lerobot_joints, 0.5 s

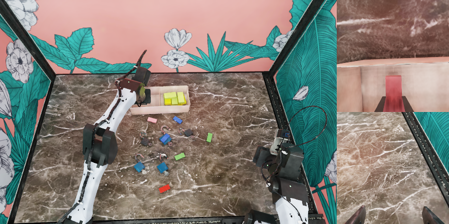R joints -16 46 31 -27 1 0, 257 -384 138, 71 -23 -67, -30 -95 0, 68. L joints -25 151 142 -59 -8 -20, 561 112 39, 39 1 -92, 1 -100 -1, 18. Camera -10 3 920, 49 -2 -87, -3 -100 0
{"right_j1.pos": -15.6, "right_j2.pos": 46.2, "right_j3.pos": 31.4, "right_j4.pos": -27.3, "right_j5.pos": 0.8, "right_j6.pos": 0.0, "right_grip.pos": 75, "left_j1.pos": -24.7, "left_j2.pos": 150.6, "left_j3.pos": 141.5, "left_j4.pos": -58.7, "left_j5.pos": -8.2, "left_j6.pos": -20.0, "left_grip.pos": 19}

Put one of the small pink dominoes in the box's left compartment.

{"right_j1.pos": -15.6, "right_j2.pos": 46.2, "right_j3.pos": 31.4, "right_j4.pos": -27.3, "right_j5.pos": 0.8, "right_j6.pos": 0.0, "right_grip.pos": 75, "left_j1.pos": -24.7, "left_j2.pos": 150.7, "left_j3.pos": 142.0, "left_j4.pos": -58.0, "left_j5.pos": -9.0, "left_j6.pos": -20.0, "left_grip.pos": 4}
